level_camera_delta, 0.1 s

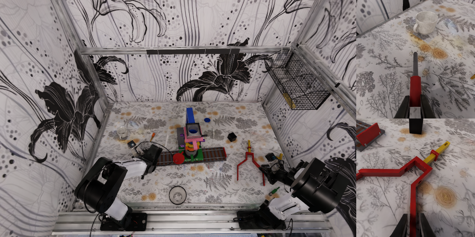R 444 871 375, -40 63 66, 85 -2 53, 18. L -239 837 437, -56 57 60, 73 0 68, 14. Camera 897, -1 77 64, 100 1 0

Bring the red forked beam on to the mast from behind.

R500503498499501500501 L500500500500500500486
